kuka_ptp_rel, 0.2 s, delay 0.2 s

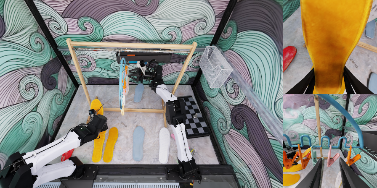R joints 16 140 124 37 -70 17, 527 18 333, 4 99 12, 100 -5 4, 39. L joints -36 63 35 -28 -31 -47, 265 217 122, 69 13 -71, 30 -94 12, 61. Camera -126 -64 877, 65 1 -76, 1 -100 -1

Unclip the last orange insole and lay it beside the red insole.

R: PTP_REL {A1 0.04, A2 -1.71, A3 -2.75, A4 -2.35, A5 2.80, A6 -3.56}
R: GRIP(39.5)
L: PTP_REL {A1 4.46, A2 -4.15, A3 -1.18, A4 -5.98, A5 4.87, A6 4.15}
L: GRIP(55.9)
